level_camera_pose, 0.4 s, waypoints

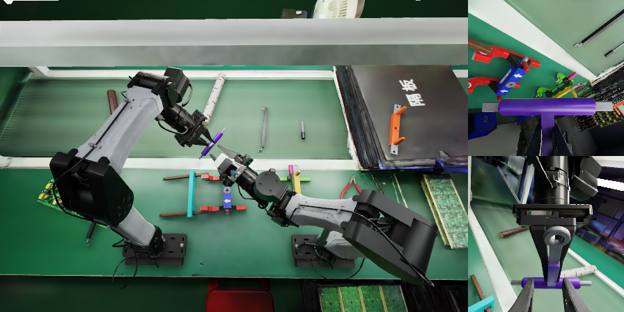R -56 563 244, -73 -2 68, 65 -33 69, 31. L -81 582 285, 58 80 -18, 66 -32 68, 12. Camera 773, -1 92 38, 100 2 0
R486641311427498568565467569031 L480645321558580482566468568012

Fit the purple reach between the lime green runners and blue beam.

R483638314427496568565468568030 L480645321558579482566468568000
